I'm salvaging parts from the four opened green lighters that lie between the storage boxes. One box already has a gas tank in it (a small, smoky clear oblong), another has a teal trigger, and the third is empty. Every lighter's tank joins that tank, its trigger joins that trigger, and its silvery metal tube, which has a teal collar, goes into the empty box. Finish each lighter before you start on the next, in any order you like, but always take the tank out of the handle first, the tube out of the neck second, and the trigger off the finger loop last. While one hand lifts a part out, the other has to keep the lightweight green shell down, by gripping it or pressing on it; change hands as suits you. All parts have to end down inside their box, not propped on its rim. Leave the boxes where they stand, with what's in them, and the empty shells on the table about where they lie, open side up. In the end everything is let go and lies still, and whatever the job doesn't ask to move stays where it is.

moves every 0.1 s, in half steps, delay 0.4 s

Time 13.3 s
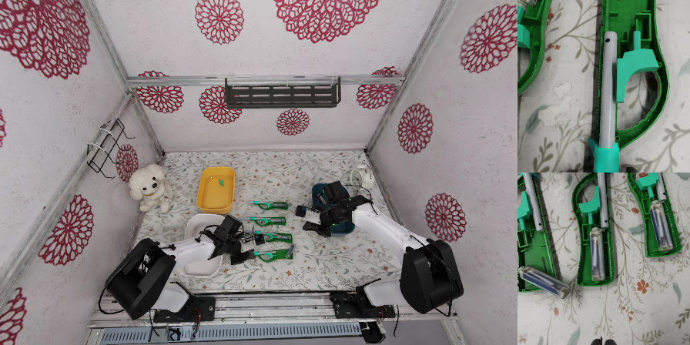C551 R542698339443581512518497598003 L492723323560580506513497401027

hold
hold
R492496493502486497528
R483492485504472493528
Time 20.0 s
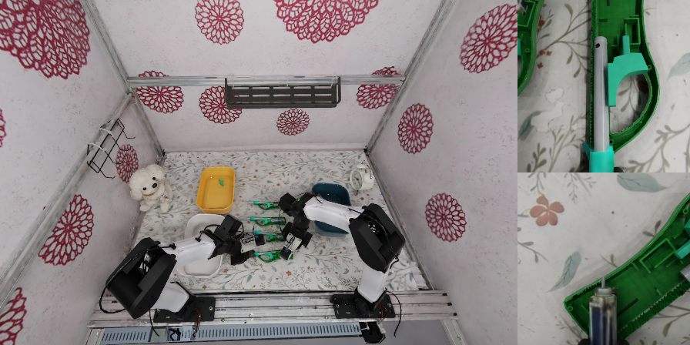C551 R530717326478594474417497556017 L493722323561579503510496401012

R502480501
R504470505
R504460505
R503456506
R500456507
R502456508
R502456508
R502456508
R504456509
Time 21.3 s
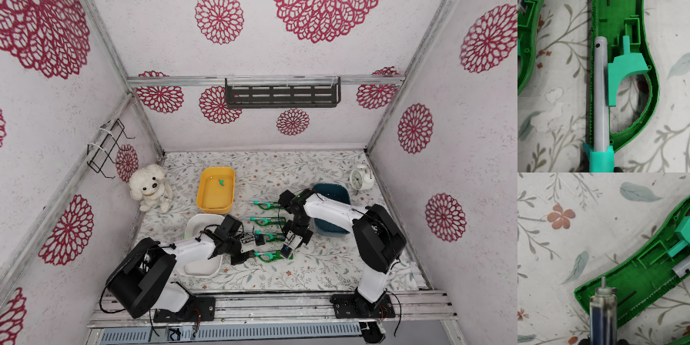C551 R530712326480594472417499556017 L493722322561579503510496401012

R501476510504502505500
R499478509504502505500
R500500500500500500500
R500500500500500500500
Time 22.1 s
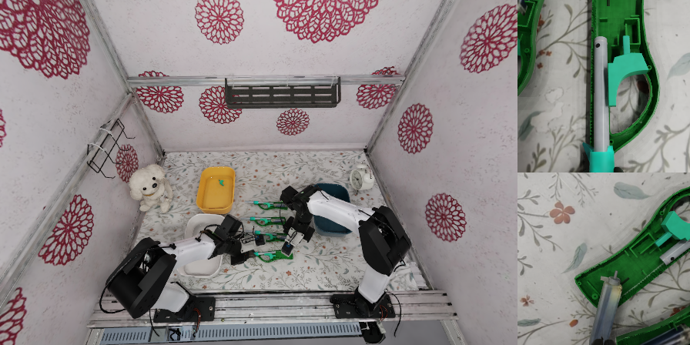C551 R531708327478594474417496556002 L493722322561579503510496401012

R500504500
R500504500
R500504500
R500504500
R500504500
hold
R500504500
hold
R501504498
hold
R497510498502508497524
R494518494506516494524
R491524492510522492514
R490522494512526491500
R486514504517528491500
R486510508518528492500
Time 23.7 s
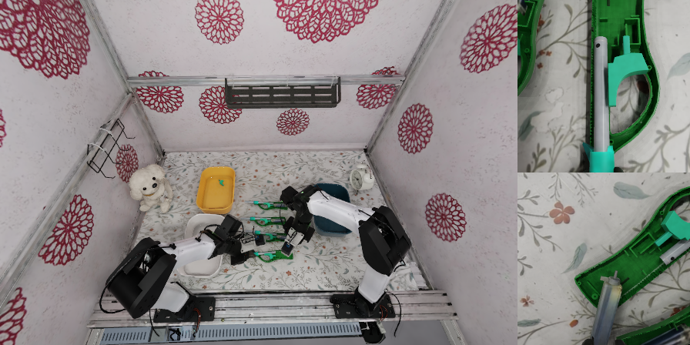C551 R531709327478594474419497558025 L493722323561579503510496401012

R489514510516522496500
R493518508513514498500
R495514509510510499500
R494512510509506501500
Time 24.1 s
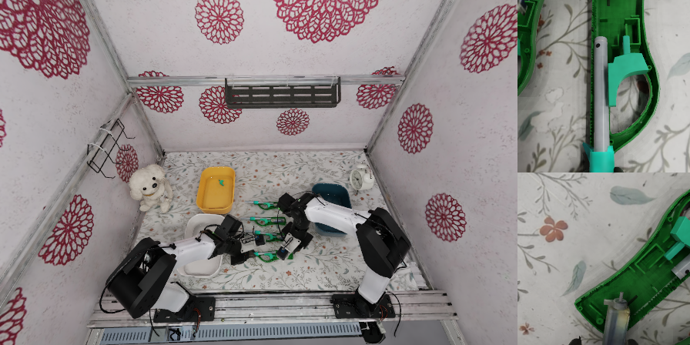C551 R529713324481596479425500566026 L493722323561579503510496401012

R494512510509504501500
R498514508507502500500
R499516506505502499500
R499518506
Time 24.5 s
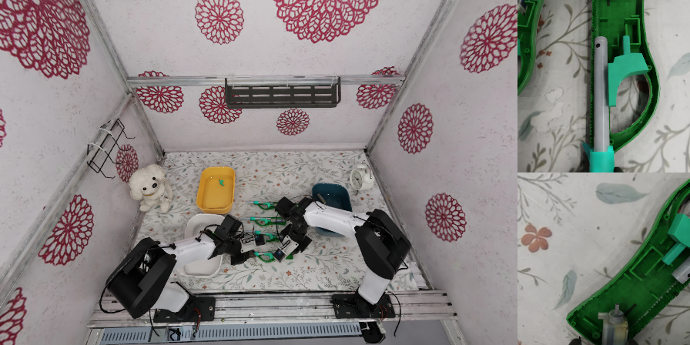C551 R529716324481597482429499570026 L493722323561579503510496401012

R500516504
R501514503
R501512503
R502510504
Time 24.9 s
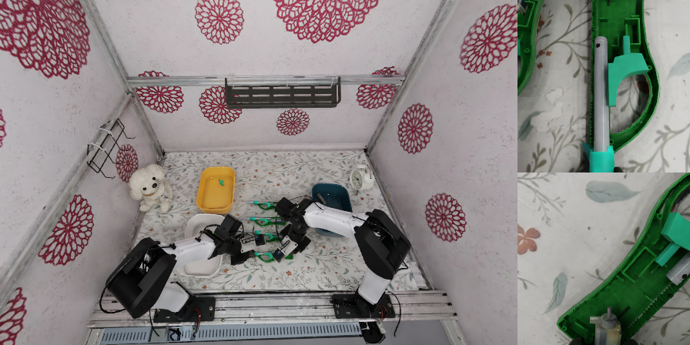C551 R528717324480597484429497570026 L493722323561579503510496401012

R503508502
R503504502
R502502501
hold
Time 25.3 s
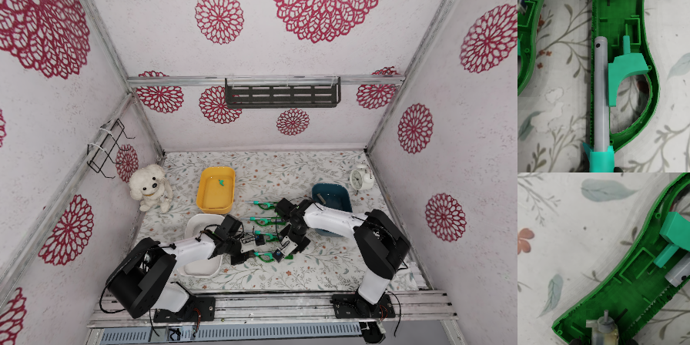C551 R528718324480597484429497571026 L493722323561579503510496401012

R502502501502500501490
R502502501500500500490
R499502502502500501494
R496500507
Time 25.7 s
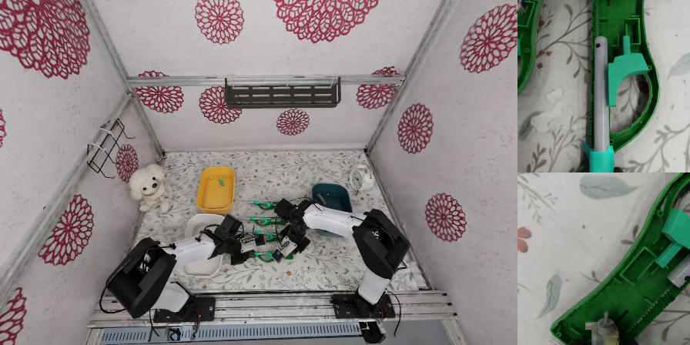C551 R528719325481597485430497571026 L493722323561579503510496401012

R496500507
R496500507
R497500505503498502490
R498500503502498501490
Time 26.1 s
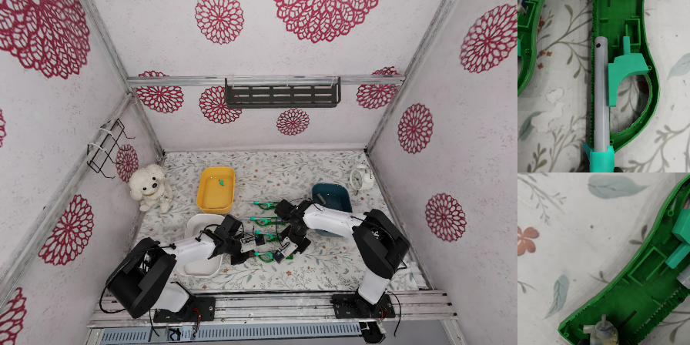C551 R529719324482597484430499571017 L493722323561579503510496401012

R495500504503500502493
R494500506503500502493
R497500505503500502493
R497496505
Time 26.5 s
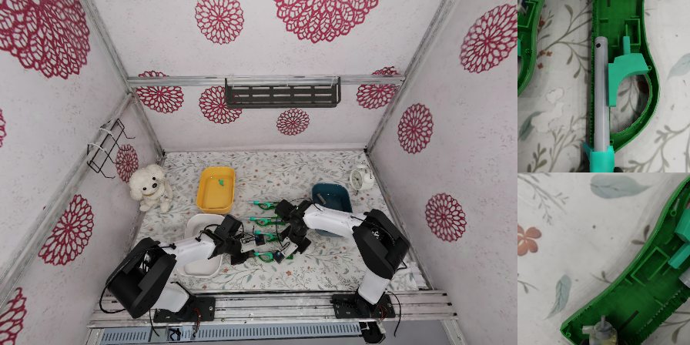C551 R529719324482597484430499571014 L493722323561579503510496401012

R496492507
R498482508
R499470509
R499448513
R499426513
R500430507
R505444499
R511464490
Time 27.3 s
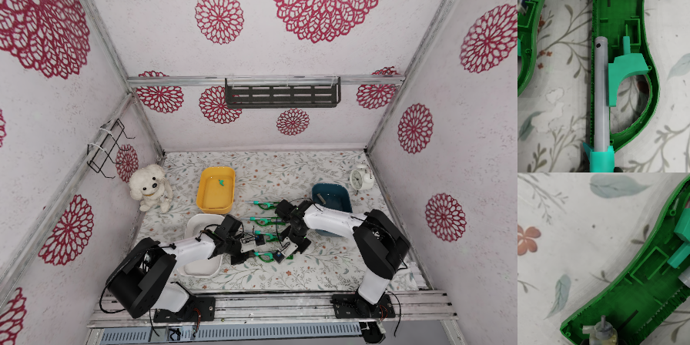C551 R529718324482597485430498571014 L493722323561579503510496401012

R511474490494500499490
R507474492
R506474494
R503476495
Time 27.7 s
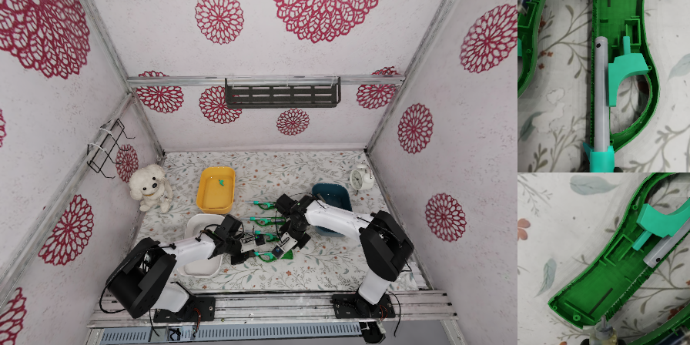C551 R528713326481597487430495571014 L493722323561579503510497401012

R501480494
R501488494
R500496493
hold
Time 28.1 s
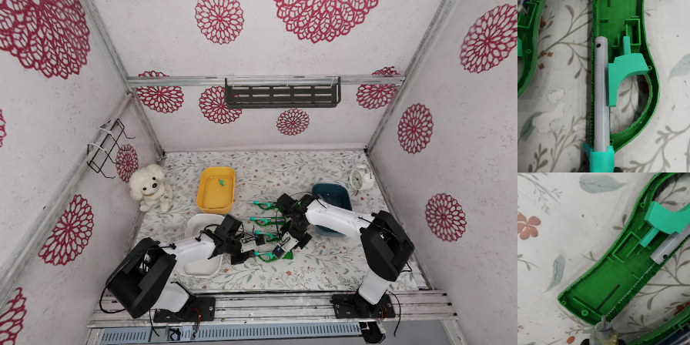C551 R529711326482597487430496571014 L493722323561579503510497401012

hold
hold
hold
hold
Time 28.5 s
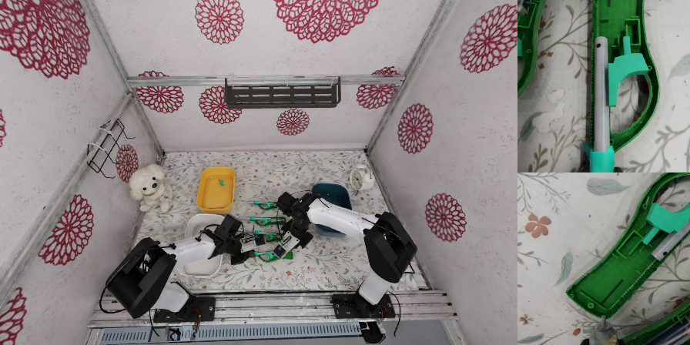C551 R529709325481597485430497571014 L493722323561579503510497401012

R518484517501508498490
R538466534502516497490
R537466531502516497490
R544460532501522494490
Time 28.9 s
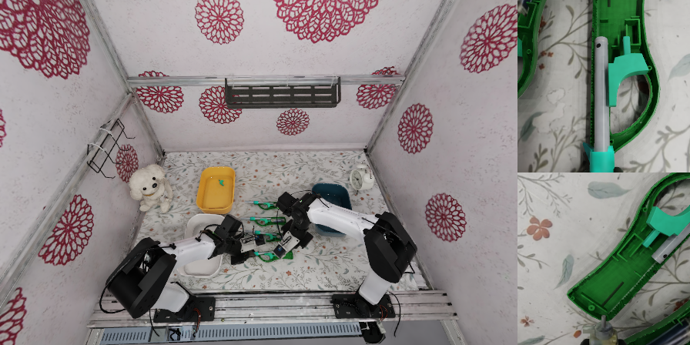C551 R529709325481597485430497571014 L493722323561579503510497401012

R553462529501528491490
R549470527499526490490
R559468534500534488490 L498500499500500500516
R562468536499538486490 L501500498500500500516
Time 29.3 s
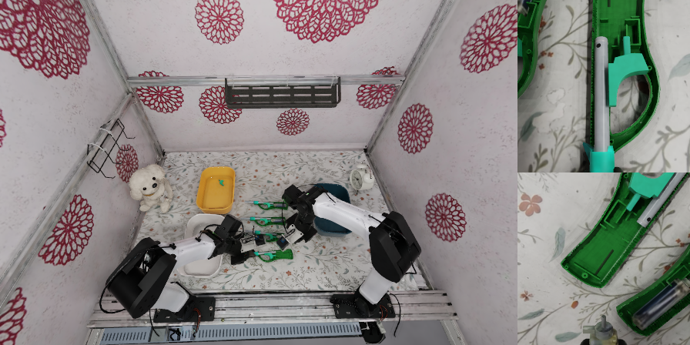C551 R533704331479597488436496577014 L493722323561579503510497401012

R551478528501532487490 L500500500500500500511
R556480531501536487490
R561484534499540486490
R572484547500548484490 L502498501499500509500
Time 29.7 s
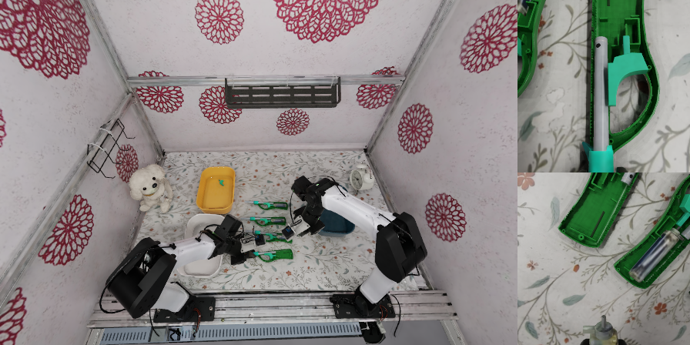C551 R540699336479597491449497586014 L493723322561579503510496401026

R579488555503552483490 L503498502498500520500
R576504552498552483490 L502496504497498528500
R576518552497552482490 L504496505497498533500
R575540551496552484490 L495502501495494536500
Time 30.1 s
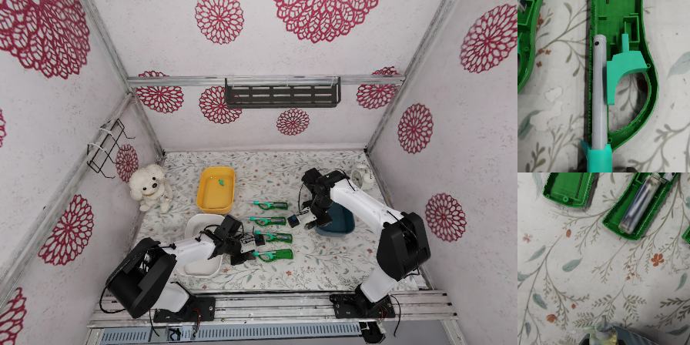C551 R549694343481598496467497594014 L493723322561579503510497401027

R570556550496552484490 L489506498493494540500
R548548537499538486490 L486506496493494531500
R536568530499536486490 L488504497494494529500
R529586522499538486490 L488504497493494531500
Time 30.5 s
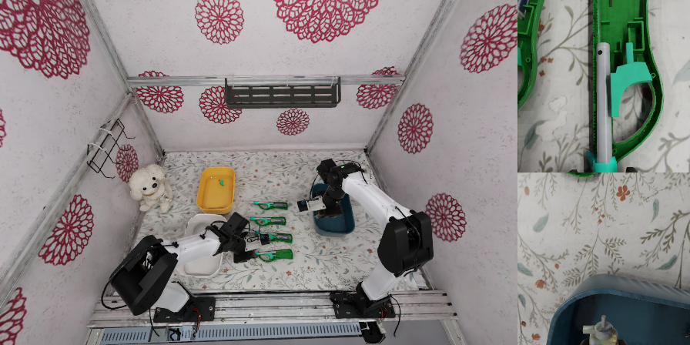C551 R560694351485599501493498600014 L495721324550586503509498400027

R526584520498536487490 L492502498494494526500
R526592522500534488490 L494500499496496519500
R524594526503532490490 L489500496496496511500
R520582521503526490490 L493500496498496508500
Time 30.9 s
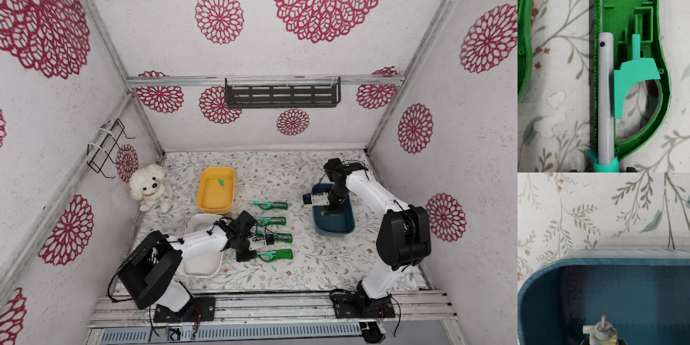C551 R565700355490599503511498599014 L494722323537593502510498401027

R518574517502518492490 L497498498497498505500
R512564519504510493490
R511550513501506494514
R510540506500506493512
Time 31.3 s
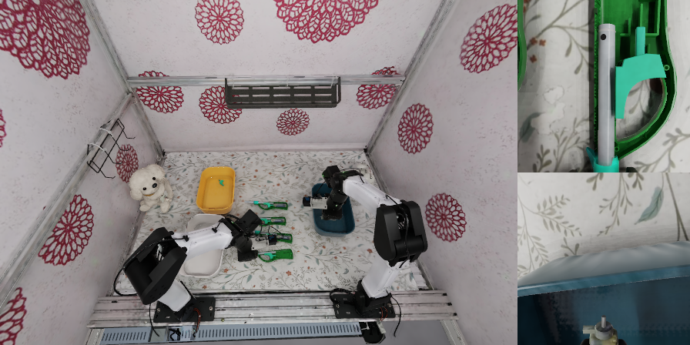C551 R568712356493600503526499597014 L493722323531595501512497401027

R511530504500504493509
R512526500500504493500
R511526497497504494500
R512524495497504494500
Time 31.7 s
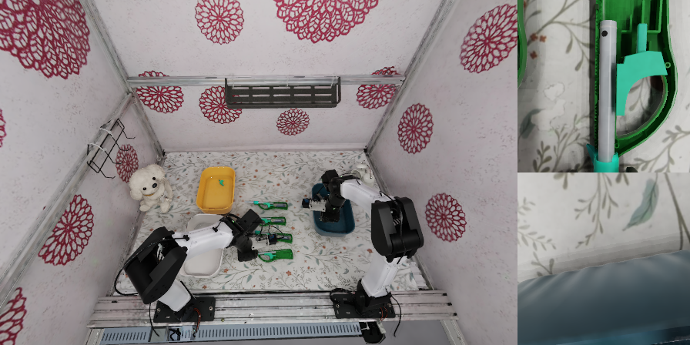C551 R568717358493600505528497596025 L493722323530595501512497401027

R509508496497504494500 L502498501
R508490498 L502496501
R503456499499506502500 L502494501
R498426499498510508500 L502492501
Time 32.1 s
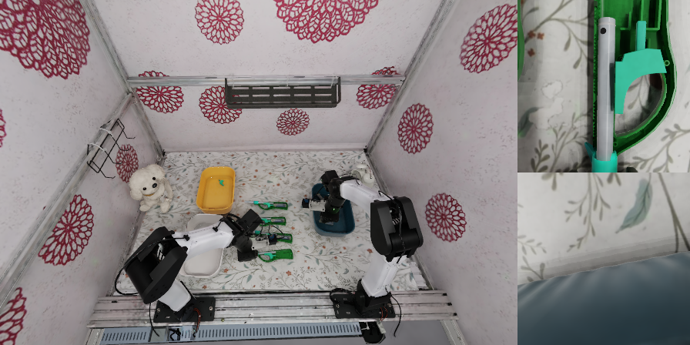C551 R569718358495600505529496596025 L493722323530596500512496401027

R497428501499508509500 L500494500
R483416490500514516500
R467412474497520521500
R460410470496522526500
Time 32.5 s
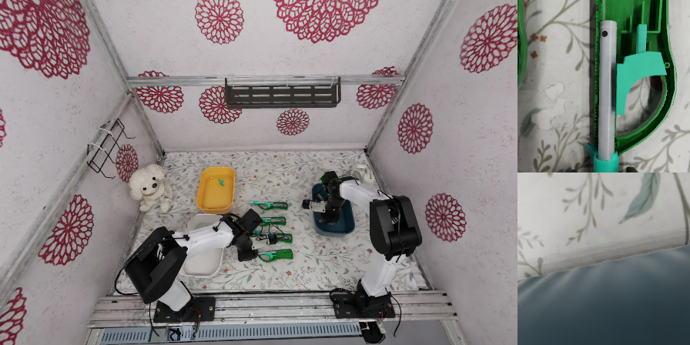C551 R570716358496600503531498595025 L493721323530595500512496401027

R443418462496526530475
R426432452495528532475
R428448453494526529491
R419466444493526531500
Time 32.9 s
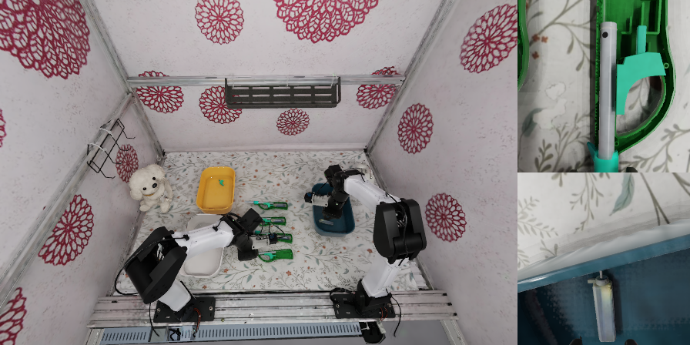C551 R568706357490599504540500592025 L493721323530596500512496401027

R417480440491530534500
R427484450493528531500
R421484461499528534500
R416486465502532536500
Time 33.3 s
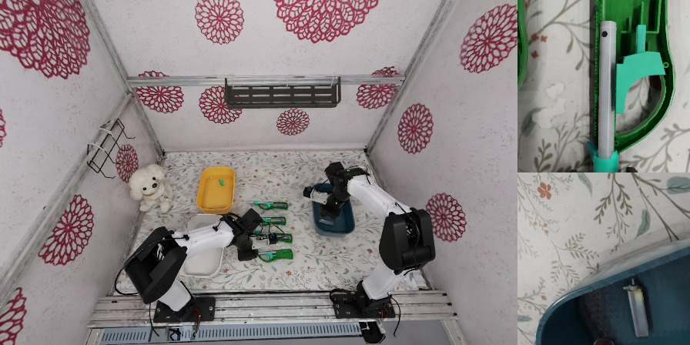C551 R560699352479598505551506586000 L493721323529596500512496401027

R428488472502526532500
R425490474502526532500
R420494479503530534500
R415506471502532536500
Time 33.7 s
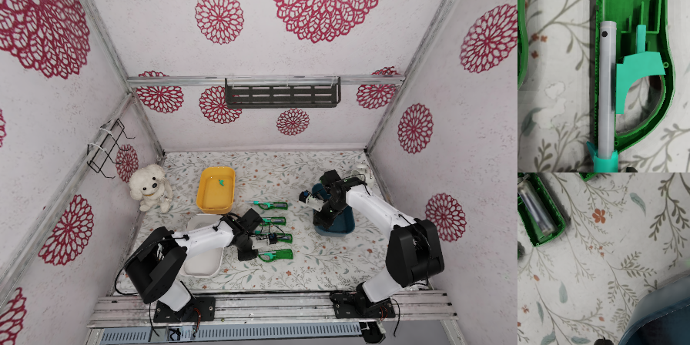C551 R551700342469595504561516577000 L493721323529596500512496401027

R410508468503532539500
R414508480506532538500
R418508489506530538500
R424508495507528536500
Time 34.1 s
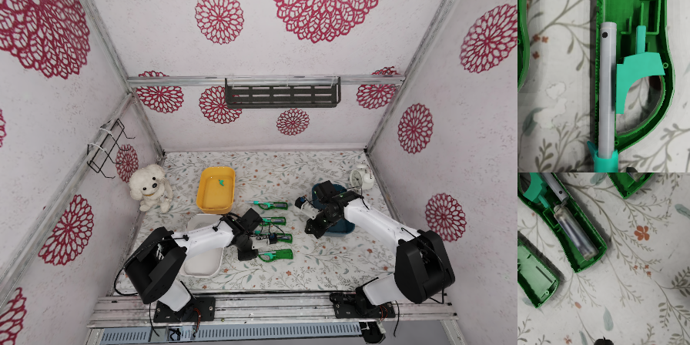C551 R542704334461592506569525568000 L493721323530595500512496401027

R428508497508526535500
R437510498510522531500
R446508505513516526500
R455504513515514522500
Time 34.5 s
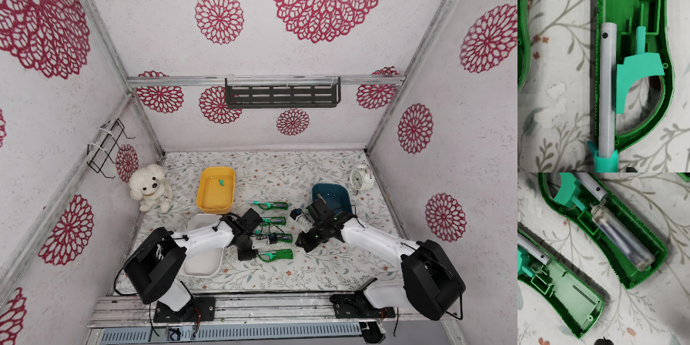C551 R533711327452587510575534557000 L493721323530595500512496401027

R463492520515510518500
R473496519512506514500
R481498517512504512500
R487504511511500509500
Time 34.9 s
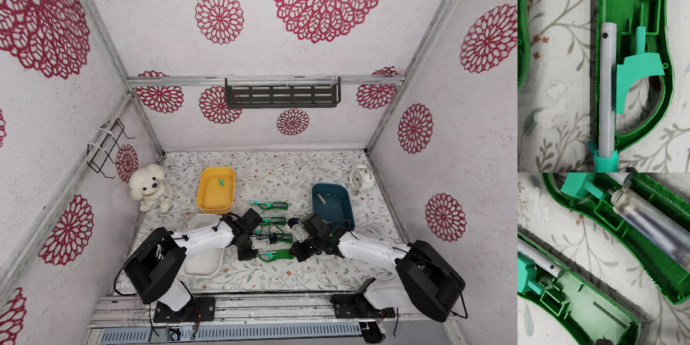C551 R528718323447584514576541550000 L493721323530595500512496401027

R488506509509500508500
R485498510509498508500
R491502504507498504500
R498506499505498503500
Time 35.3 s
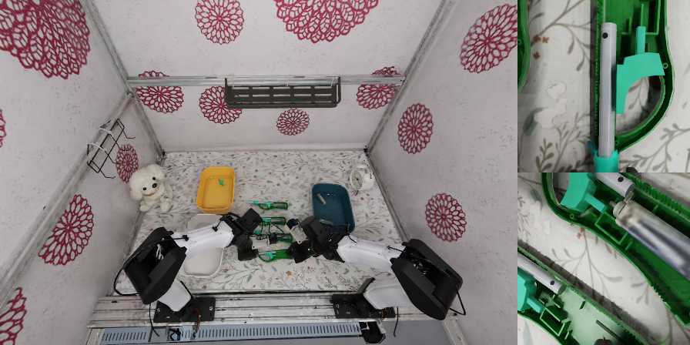C551 R527720323445582517577542548000 L493721323530595500512496401027

R500508496
R504512493
R505512491
R505512491
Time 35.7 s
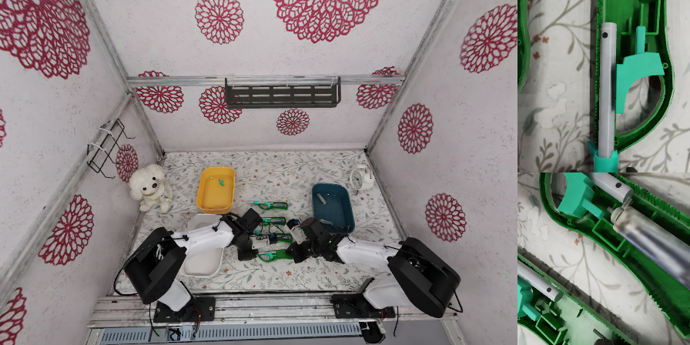C551 R526720324443580519576543549000 L493721323530595500512496401027

R506512490
R508512491
R508512491
R508512491
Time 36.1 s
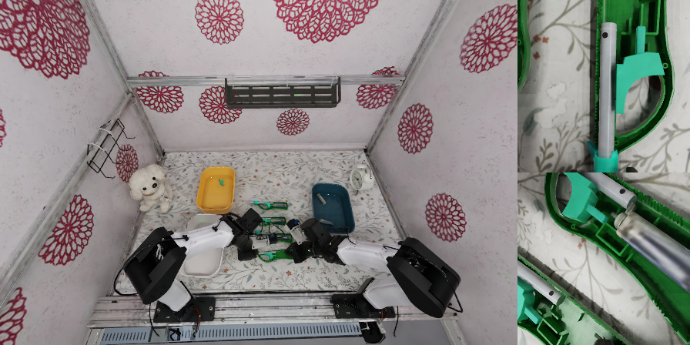C551 R525720325441578521575543550000 L493721323530595500512496401027

R508512491
R508510491
R508510491
R508510491
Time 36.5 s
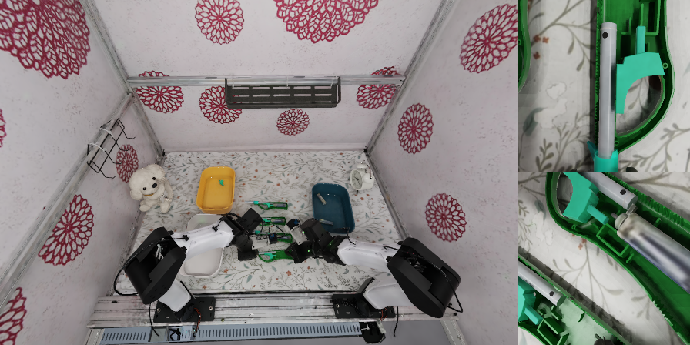C551 R525720325441578521574543551000 L493721323530595500512496401027

R508512491
R508510491
R507510492
R507508492
R507508492
R505508491
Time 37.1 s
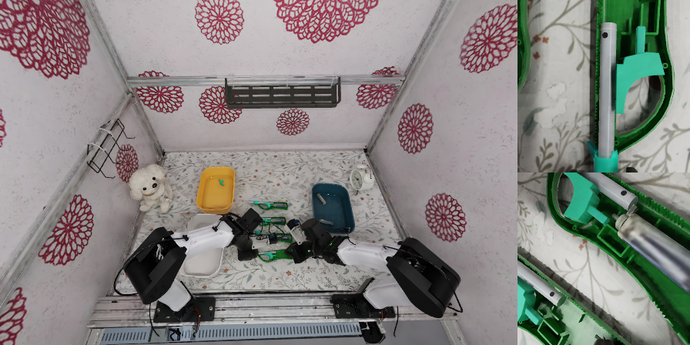C551 R525720325440577521574543551000 L493721323530595500512496401027

R507508492
R507508492
R505508491
R507508492
R505508491
R505508491
R505508491
R505508491
R506508494
R504506498498500499500
R502506501499500502500
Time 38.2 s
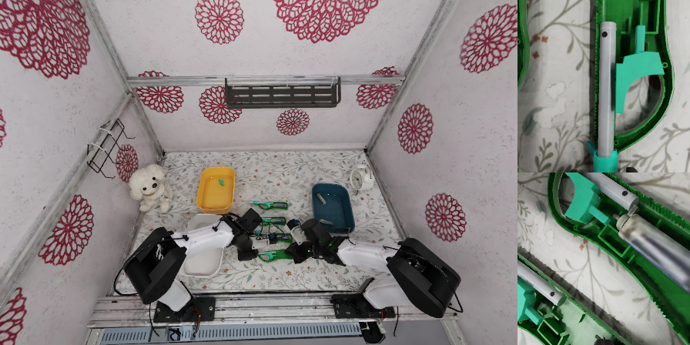C551 R525720325440577521574543552000 L493721323530595500512496401027

R502506501 L500500500500500500472
R502506501 L500500500500500500472
R502506501 L500500500500500500489
R502506501 L500500500502500501490
R502506501 L500500500502500501490
R503506499 L498498503
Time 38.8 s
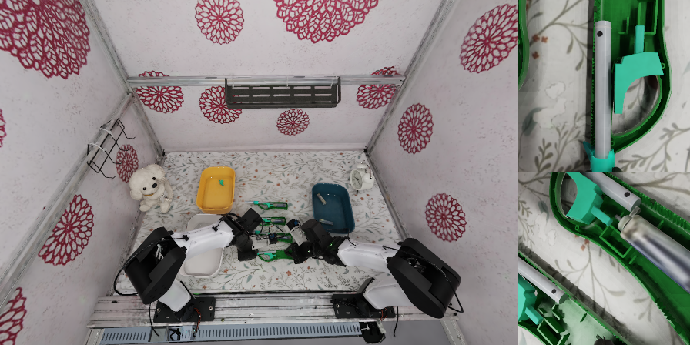C551 R525720325440577522574543552000 L493721323530595500512496401011

R502506501 L497494505502498501490
R502506501 L498488508
R502506501 L498482508
R502506501 L499472509
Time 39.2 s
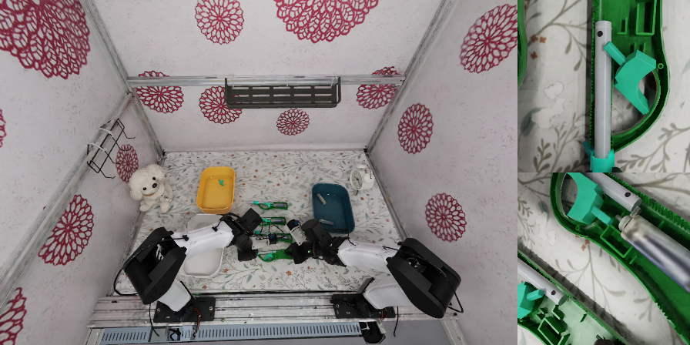C551 R525720325440577522574543552000 L493721323530595500512496401011

R502506501 L500462512
R502506501 L501464514
R502506501 L501466514
R502506501 L498472511
R502506501 L498472511
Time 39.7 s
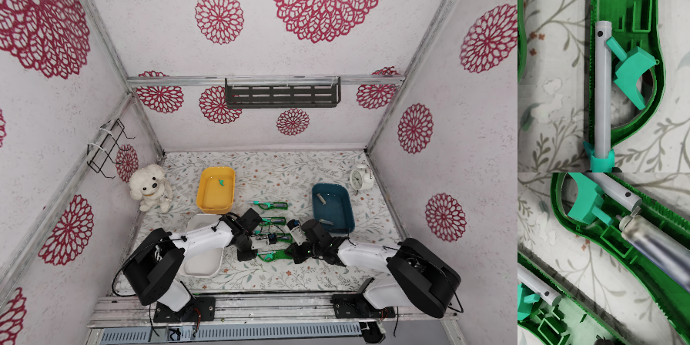C551 R525720325440577522574543552000 L493719323529596499512496401011

R502506501 L500470512
R502506501 L502470513
R502506501 L502470513
R502506501 L500476512
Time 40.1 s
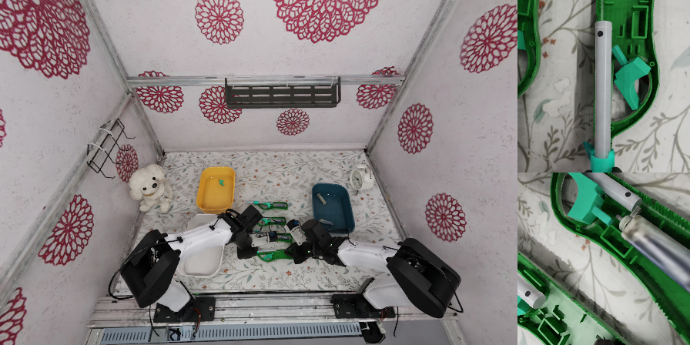C551 R525720325440577522574543552000 L493715323529596499513495401011

R502506501 L500480512
R502506501 L500486512
R502506501 L502486513
R502506501 L504486514
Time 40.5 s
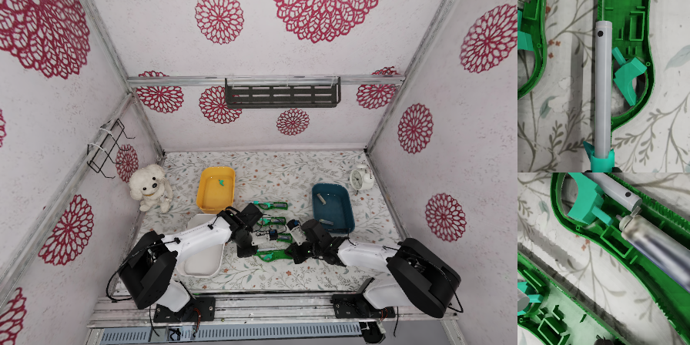C551 R525720325440577522573543552000 L493713323529596499513495401011

R502506501 L504486514
R502506501 L504488514
R502506501 L500494507
R502506501
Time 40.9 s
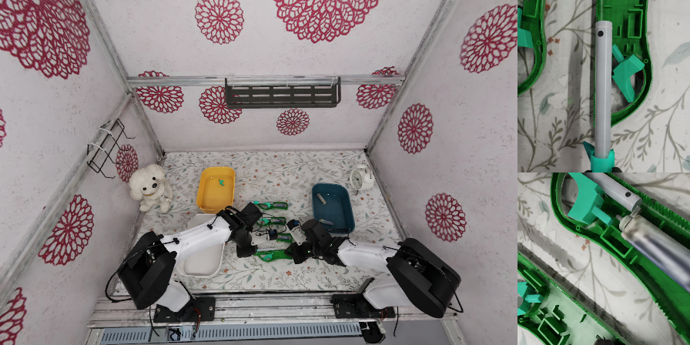C551 R525720325440577522573543552000 L492712323529596499513495401011

R502506501
R502506501
R502506501
R502506501
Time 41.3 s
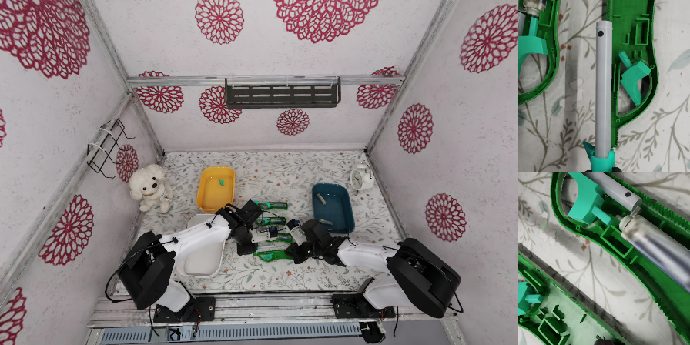C551 R525720325440577522573543553000 L493711325530595500513496401011

R502506501
R502506501 L474480501500492500490
R502506501 L449458500500486500490
R502506501 L421436500499474502490
R502506501 L408426495495466504490
R502506501 L406430491491462507490
R503506502 L406438487488458509490
R502506501 L411450482487458511490
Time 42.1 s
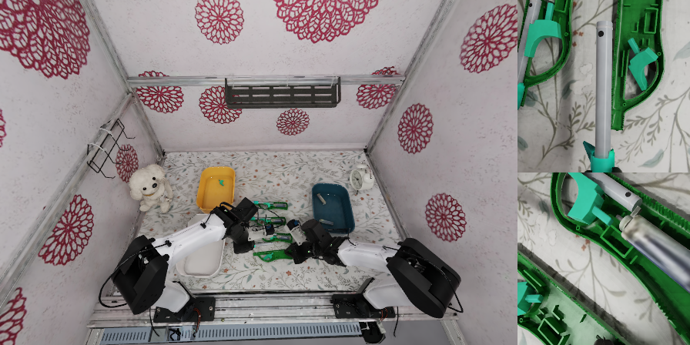C551 R525720325440577522573543553000 L487705326531595504520498402011

R503506499 L414456480485458510490
R503506499 L421464481486462508490
R502506501 L424468483487464506490
R502506501 L431478483490466506490
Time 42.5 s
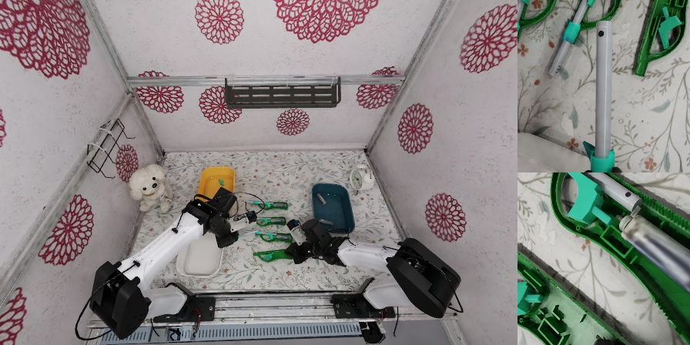C551 R525720325440577522573543553000 L472692328528595511540499408011

R503506499 L435486485490470506490
R502506501 L440504488491470504490
R502506501 L441518491491472504490
R502506501 L454550492491470504490
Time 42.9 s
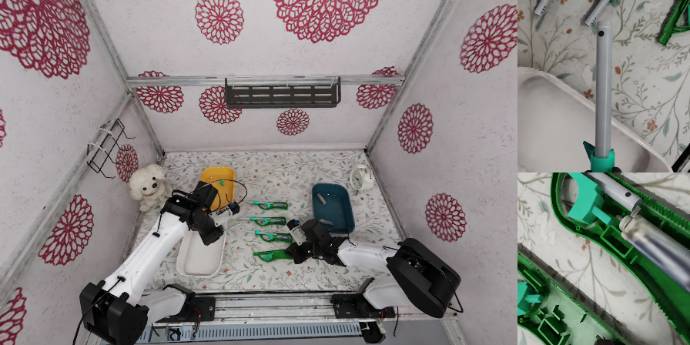C551 R525720325440577522573543553000 L460685327524596514557498418011

R503506499 L467580490491468504490
R503506499 L478588494493470505490
R502506501 L487586506498466503490
R502506501 L494586515503462502490
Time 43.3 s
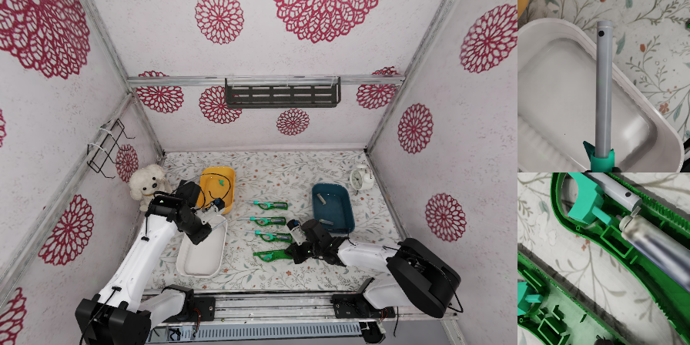C551 R525720325440577522573543553000 L450685326520597516570497429011

R502506501 L497588517503462502490
R502506501 L500590516503466502490
R503506502 L505590519504470500490
R502506501 L505574519504476500490
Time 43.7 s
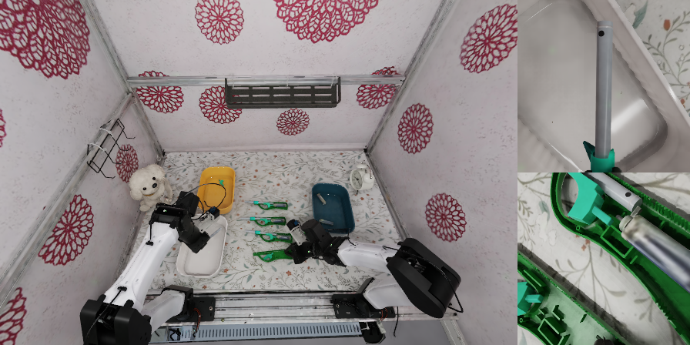C551 R525720325440577522573543553000 L447699323515598513580496440011

R503506499 L504562516504484500490
R503506499 L504552516505490499490
R502506501 L505540512504494500514
R503506499 L504530505502496501513
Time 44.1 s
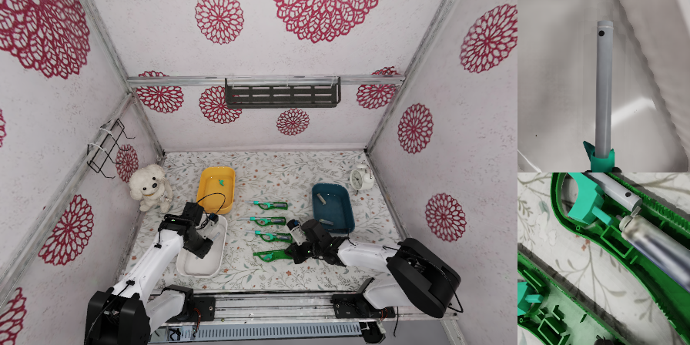C551 R525720325440577522573543553000 L447712323512598513587496451011

R503506499 L504518505502496501511
R503506502 L503516499
R502506501 L501518494
R503506499 L501518491
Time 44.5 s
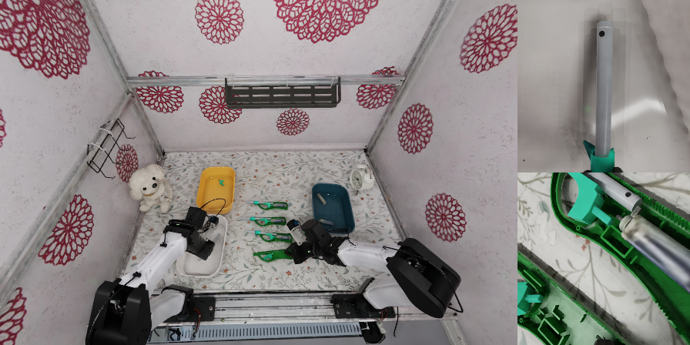C551 R525720325440577522573543553000 L447717325512598517589497454022

R503506499 L501502494
R503506499 L501484498
R503506499 L512458500498510499500
R503506499 L523436500499520497500
